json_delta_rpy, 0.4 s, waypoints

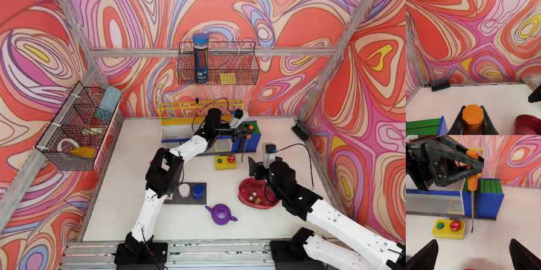R 299 -169 236, 93 15 -34, 16 -99 0, 80. L 422 -154 269, -4 -100 0, -100 4 -1, 17. Camera -118 65 891, 64 -1 -77, -1 -100 0

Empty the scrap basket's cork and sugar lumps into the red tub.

{"right": {"rotation": {"roll": 0.0, "pitch": 0.0, "yaw": 0.1}}, "left": {"position": {"x": 1.1, "y": -0.5, "z": -3.0}, "rotation": {"roll": -0.2, "pitch": -0.3, "yaw": 0.1}, "grip": 0.00}}
